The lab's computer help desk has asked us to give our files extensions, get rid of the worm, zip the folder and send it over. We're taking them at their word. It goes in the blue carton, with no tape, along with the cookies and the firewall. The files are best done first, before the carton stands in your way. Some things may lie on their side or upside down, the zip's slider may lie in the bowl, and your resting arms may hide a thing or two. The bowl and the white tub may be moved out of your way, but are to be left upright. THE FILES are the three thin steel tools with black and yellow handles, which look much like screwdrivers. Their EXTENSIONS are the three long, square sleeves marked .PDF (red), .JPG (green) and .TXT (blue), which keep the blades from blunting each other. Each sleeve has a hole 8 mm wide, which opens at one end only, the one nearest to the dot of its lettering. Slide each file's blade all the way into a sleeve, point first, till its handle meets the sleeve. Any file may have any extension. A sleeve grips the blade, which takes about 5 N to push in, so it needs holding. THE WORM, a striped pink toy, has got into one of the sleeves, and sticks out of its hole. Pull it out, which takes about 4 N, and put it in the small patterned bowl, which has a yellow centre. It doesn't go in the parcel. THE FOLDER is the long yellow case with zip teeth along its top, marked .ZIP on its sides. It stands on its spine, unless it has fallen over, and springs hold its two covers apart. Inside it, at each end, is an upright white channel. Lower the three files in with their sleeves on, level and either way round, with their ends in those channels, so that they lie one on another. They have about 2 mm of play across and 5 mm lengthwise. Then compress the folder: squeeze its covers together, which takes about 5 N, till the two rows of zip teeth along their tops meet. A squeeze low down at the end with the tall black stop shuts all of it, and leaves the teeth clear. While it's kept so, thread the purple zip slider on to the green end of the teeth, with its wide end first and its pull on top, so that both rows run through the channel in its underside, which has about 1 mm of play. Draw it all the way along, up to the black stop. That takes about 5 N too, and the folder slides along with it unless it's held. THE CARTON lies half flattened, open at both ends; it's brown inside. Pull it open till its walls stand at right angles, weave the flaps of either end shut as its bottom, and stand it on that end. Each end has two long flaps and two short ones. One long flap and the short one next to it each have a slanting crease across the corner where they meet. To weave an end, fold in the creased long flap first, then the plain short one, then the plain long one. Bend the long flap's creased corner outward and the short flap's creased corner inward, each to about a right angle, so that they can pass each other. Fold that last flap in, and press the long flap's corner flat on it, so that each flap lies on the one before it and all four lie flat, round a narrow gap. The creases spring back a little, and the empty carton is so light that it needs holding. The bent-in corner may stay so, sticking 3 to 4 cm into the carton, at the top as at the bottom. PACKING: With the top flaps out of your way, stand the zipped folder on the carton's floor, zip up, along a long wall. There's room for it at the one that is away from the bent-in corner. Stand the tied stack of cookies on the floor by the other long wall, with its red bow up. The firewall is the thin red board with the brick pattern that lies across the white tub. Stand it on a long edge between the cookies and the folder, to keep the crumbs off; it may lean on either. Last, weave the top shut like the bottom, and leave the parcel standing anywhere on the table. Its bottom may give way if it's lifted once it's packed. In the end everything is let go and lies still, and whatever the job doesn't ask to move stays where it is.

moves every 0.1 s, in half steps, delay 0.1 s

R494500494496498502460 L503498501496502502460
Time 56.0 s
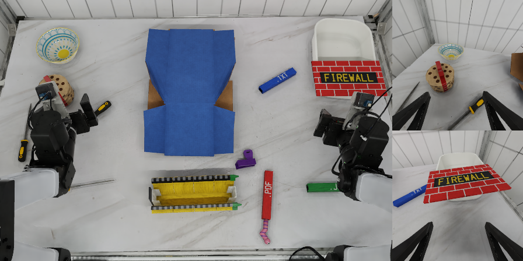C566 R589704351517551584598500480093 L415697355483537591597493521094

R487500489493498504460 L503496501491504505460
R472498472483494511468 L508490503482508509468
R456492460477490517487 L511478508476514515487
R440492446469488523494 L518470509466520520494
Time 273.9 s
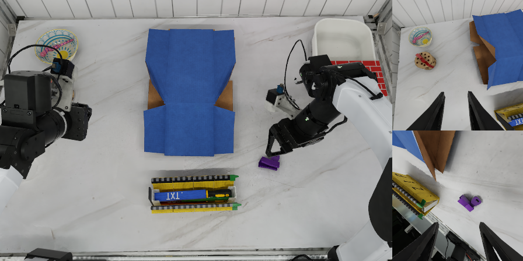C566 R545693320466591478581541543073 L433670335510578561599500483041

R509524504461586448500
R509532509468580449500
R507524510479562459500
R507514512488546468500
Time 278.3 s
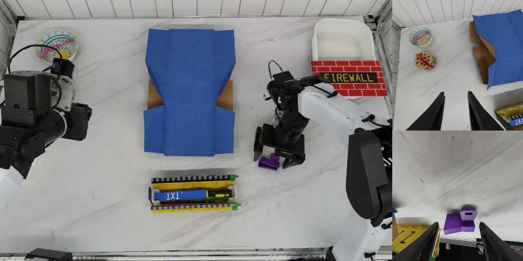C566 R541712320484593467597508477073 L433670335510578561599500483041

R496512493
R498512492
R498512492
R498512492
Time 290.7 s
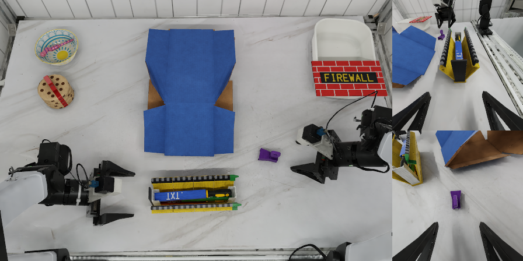C566 R560707320429566523532502595074 L459706302590544505503506400092

R477468494513492534500 L505492484487498489500
R480470492508496528500 L505492484487498489500
R482472491501498524500 L505492484487498489500
R484474491498500522500 L505492484487498489500
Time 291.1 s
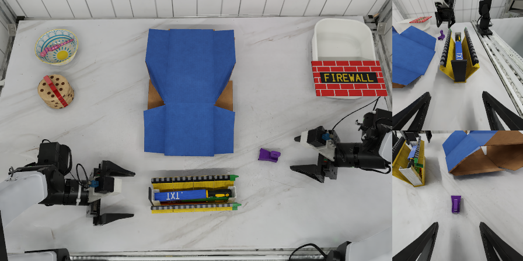C566 R559706321422557525526493596074 L459706302590544506503506400092

R484476491495502521500 L505492484487498489500
R484478491493502522500 L505494484488498490500
R484476491493502522500 L504496486492500493500
R484476491493502522500 L502498490495500496500
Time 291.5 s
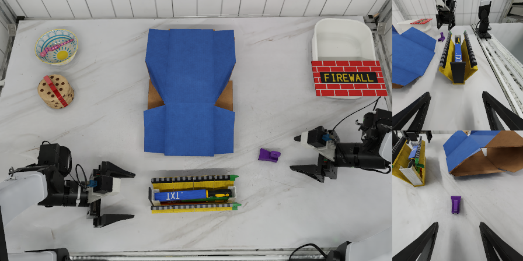C566 R559706321422557525525492596074 L460705301591541505504502400092

R484478491493502522500 L502498495
R484478491493502522500 L500500496
R484478491493502522500 L500500496
R484478491493502522500 L500500496
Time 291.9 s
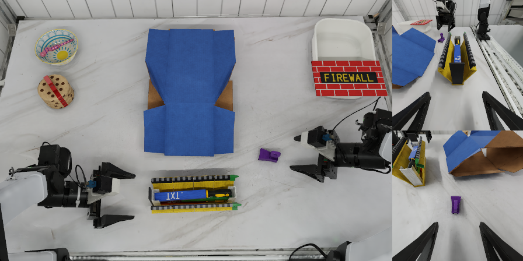C566 R559706321421556525525492596074 L460705301592540505504502400092

R484478491493502522500 L500500496
R486480491494502519500 L500500496
R490484494494502514500 L500500496
R494488497497502511500 L500500496
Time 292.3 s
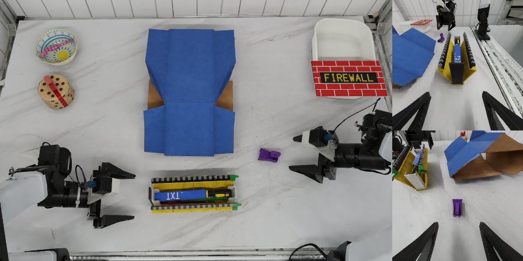C566 R557705320419553525526495596074 L460705301592540505504502400092

R495490498497502508500 L500500496
R496492497498502505500
R496492497
R497494499
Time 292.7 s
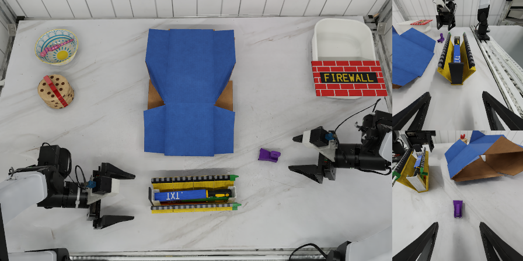C566 R557704320418551525526496596074 L460705300592539504504501400092

R496494497
R496494497
R496494497
R496494497
R496494497
R497494499
R498494501
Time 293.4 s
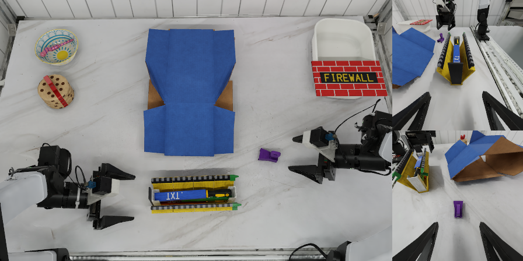C566 R557704320418551525527497596074 L460705300592539504504501400092

R498494501
R500496500
R500496500
R500496500
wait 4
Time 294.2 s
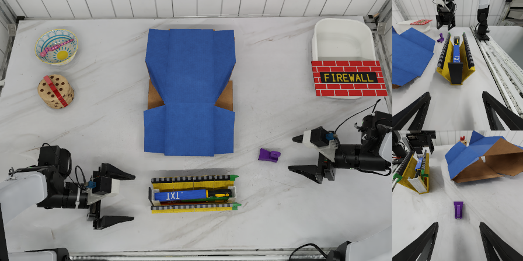C566 R556704320417550525527497596074 L460705300592539504504501400092

R500498500501500502460 L507504501
R500498500501500502460 L513508502
R492506502502500499477 L525516505
R484516504 L534520509
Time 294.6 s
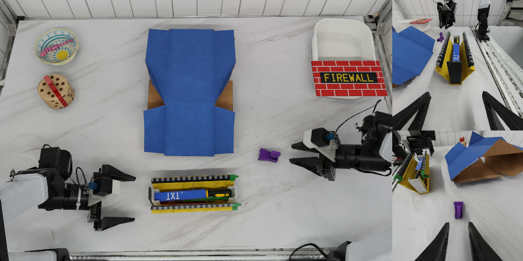C566 R556703320417550525528498596035 L461706299592539504505499400092

R472526508 L541518514
R466528513 L542512523507496501500
R474520516506498499500 L528502532510494502500
R479516520506500499500 L526500536510494502500
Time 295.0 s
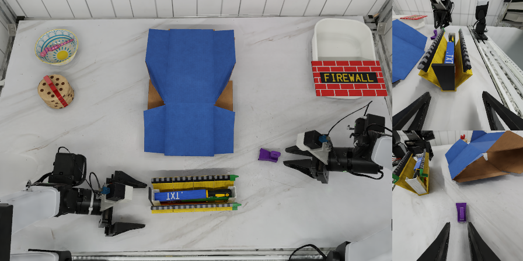C566 R553707319417550524528500596033 L467711296592539500502496400092

R483514518506500499500 L525502534511494503500
R478516514 L527508526509496504500
R479514511 L523510522507494505500
R480514513 L520508525509492504500
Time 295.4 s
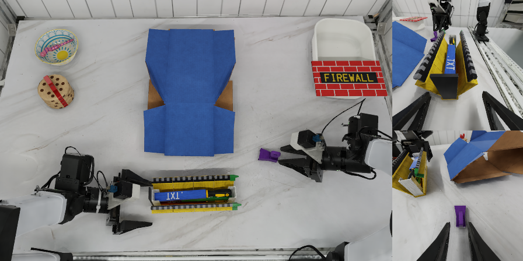C566 R551708320417550525528499596033 L470711297593537500502496400092

R481516512 L518506526509494504500
R483514511 L516504526509494504500
R485514510 L515504528512494505500
R482516509 L516504526512494505500
